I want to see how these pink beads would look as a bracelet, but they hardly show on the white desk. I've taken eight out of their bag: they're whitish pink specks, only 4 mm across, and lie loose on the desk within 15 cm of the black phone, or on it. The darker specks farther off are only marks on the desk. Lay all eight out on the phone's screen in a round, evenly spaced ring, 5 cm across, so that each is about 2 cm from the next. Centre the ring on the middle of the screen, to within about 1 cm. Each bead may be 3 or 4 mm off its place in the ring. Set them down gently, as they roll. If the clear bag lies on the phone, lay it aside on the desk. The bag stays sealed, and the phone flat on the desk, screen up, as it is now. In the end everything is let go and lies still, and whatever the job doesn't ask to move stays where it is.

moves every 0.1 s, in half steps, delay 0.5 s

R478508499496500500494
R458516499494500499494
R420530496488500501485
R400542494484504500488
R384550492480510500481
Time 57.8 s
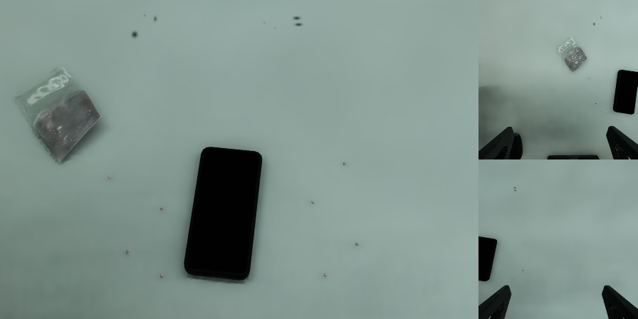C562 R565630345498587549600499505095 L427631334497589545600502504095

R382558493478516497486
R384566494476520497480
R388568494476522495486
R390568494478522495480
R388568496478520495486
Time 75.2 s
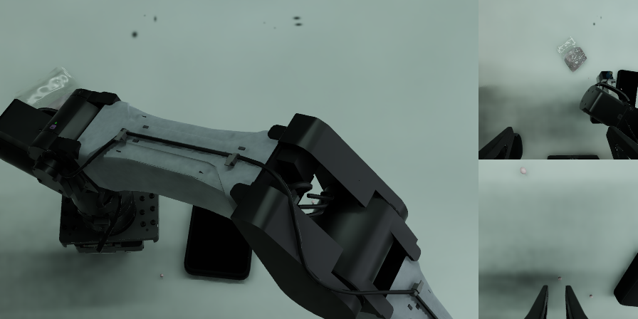C562 R462701327500600499600500505019 L427631334497589545600502504095

hold
R500506500
R502514502
R502518502
R500518502
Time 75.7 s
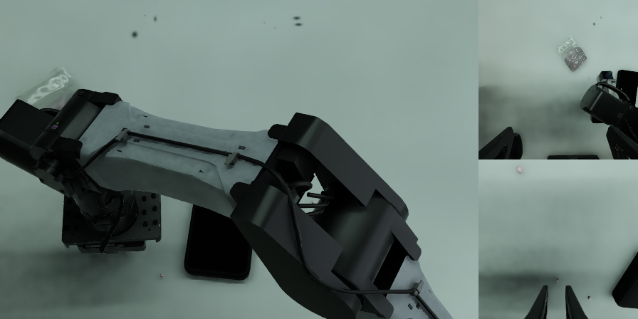C562 R463701327501600499600499506019 L427631334497589545600502504095

R498516502
R496512501
R496508501
R496506501
R496506501
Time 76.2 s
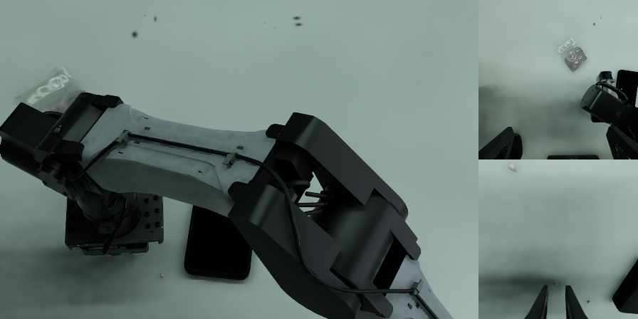C562 R463703327501600498600499506019 L427631334497589545600502504095

R496506501
R496506501
R496506501
R496506501
R496504501
R496506501502500502495
R496506501502500502495
R498506502502500502494
R500506500502500500495
R500506500502500500495
R502506500502500498495
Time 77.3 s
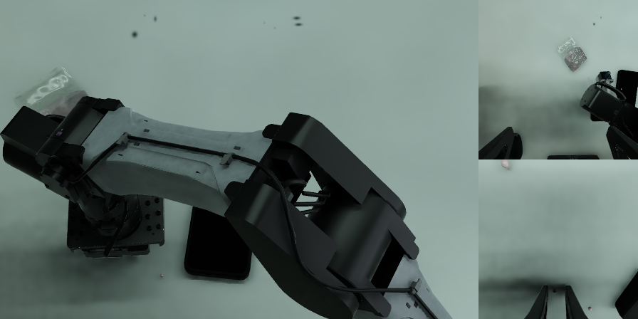C562 R463704327501600498600499506018 L427631334497589545600502504095

R504494500502500498495
R504480500500500498495
R502466500
R502450500
R500434502
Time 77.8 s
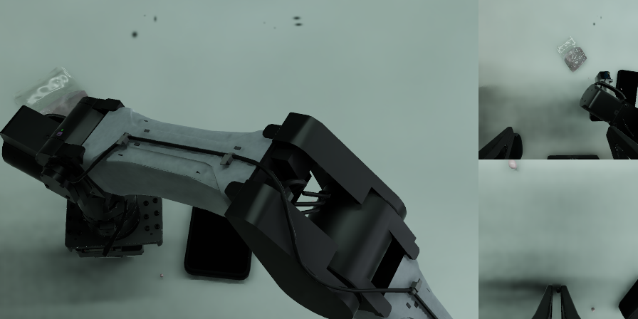C562 R463705327500600498600500506007 L427631334497589545600502504095

R500426502
R518420504502500500507
R533414510
R564424522
R585432531503500504500
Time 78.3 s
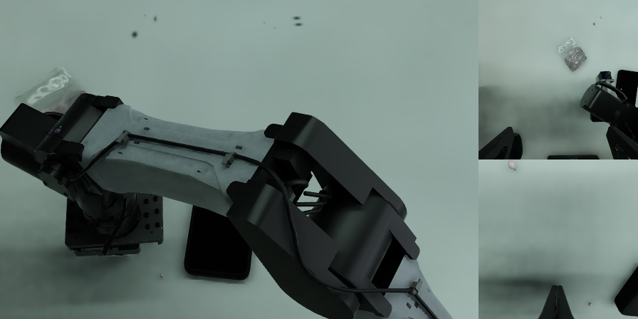C562 R463702327501600498600499506003 L427631334497589545600502504095

R601452533
R596468538505498505500
R571486533507496507500
R549494528507494507500
R518502518509492509500
